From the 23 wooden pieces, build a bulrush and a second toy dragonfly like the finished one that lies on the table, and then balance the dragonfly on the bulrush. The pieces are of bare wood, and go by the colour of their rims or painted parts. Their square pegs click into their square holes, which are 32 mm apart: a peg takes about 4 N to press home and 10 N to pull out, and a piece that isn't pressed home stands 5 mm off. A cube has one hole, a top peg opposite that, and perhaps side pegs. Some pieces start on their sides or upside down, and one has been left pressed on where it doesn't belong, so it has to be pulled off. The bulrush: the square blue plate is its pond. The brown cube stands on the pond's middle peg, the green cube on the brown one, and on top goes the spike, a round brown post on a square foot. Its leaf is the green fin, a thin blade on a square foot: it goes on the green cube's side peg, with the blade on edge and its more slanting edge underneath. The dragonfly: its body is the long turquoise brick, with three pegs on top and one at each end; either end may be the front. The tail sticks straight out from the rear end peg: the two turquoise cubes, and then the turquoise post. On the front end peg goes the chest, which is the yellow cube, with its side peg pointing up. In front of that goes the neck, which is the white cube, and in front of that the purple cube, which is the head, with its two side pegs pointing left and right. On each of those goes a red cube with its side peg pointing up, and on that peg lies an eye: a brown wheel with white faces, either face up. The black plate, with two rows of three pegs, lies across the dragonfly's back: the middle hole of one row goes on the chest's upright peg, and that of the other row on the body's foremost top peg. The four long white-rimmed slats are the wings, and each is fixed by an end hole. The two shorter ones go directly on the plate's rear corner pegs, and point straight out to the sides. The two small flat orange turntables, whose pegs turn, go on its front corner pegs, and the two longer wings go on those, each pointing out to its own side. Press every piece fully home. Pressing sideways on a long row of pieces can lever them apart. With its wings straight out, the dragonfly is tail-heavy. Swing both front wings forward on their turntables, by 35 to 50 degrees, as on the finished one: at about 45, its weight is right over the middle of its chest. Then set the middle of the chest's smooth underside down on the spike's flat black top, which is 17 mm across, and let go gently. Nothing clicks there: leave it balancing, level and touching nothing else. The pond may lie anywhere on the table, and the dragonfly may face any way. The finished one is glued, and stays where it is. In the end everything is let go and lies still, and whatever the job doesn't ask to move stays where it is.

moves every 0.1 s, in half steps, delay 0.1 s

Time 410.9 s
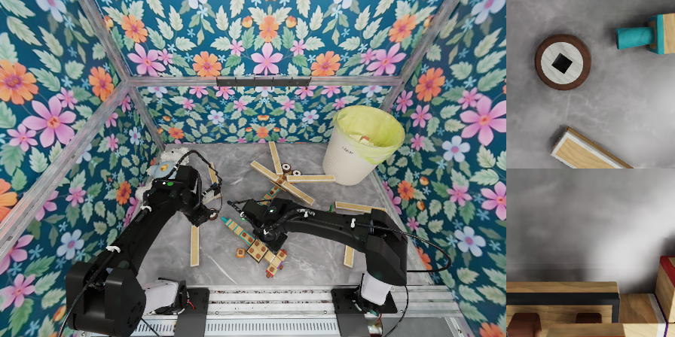C552 R513681303496600500577503436030 L453668326514597520570505429058

R503522497495500493490
R504520499495500493490
R503520497495500493490
R501518497495500493490
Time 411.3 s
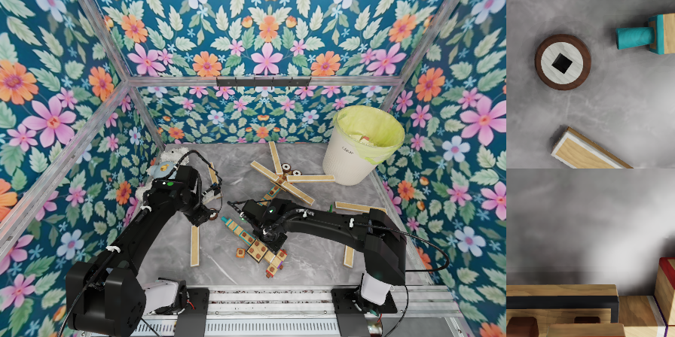C552 R514683303497600499577502437030 L453668326514597520570505429058

R501510497
hold
hold
hold
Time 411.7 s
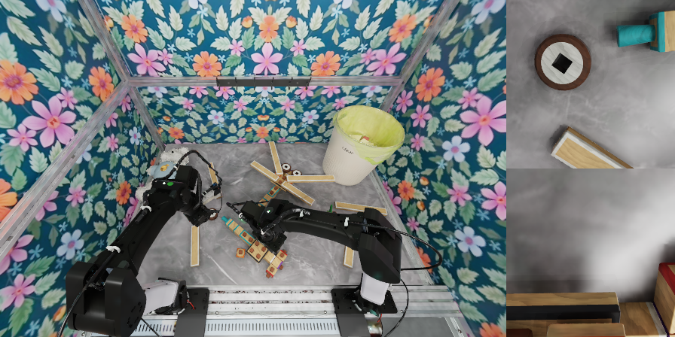C552 R514684303499600498577500437030 L453668326514597520570505429058

R505514496
R510526492495500498490
R512530492492500496490
R513532489492500494490
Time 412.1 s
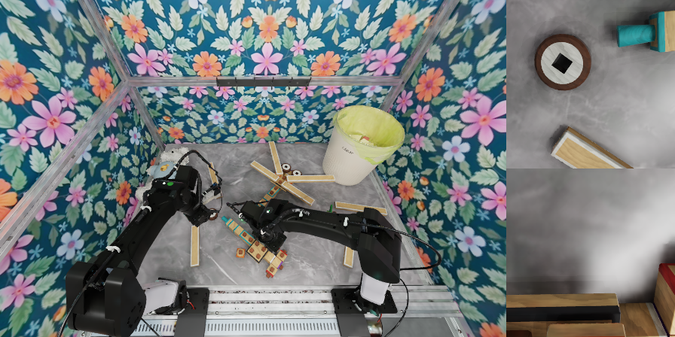C552 R514684303499600498577499437030 L453668326514597520570505429058

R513530489492500494490
R513528489494500496490
R506514494497500499490
R499502498501500502490
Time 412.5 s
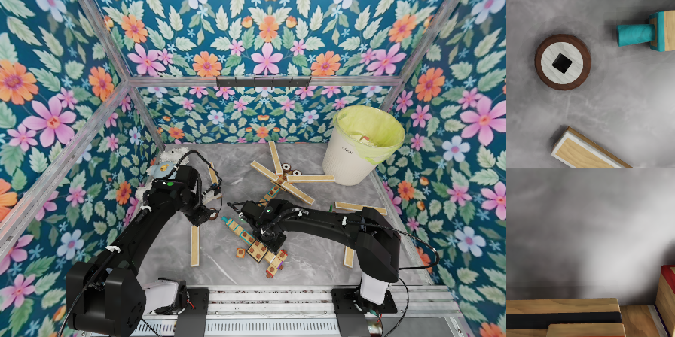C552 R514685303499600497577499436031 L453668326514597520570505429058

hold
hold
hold
hold
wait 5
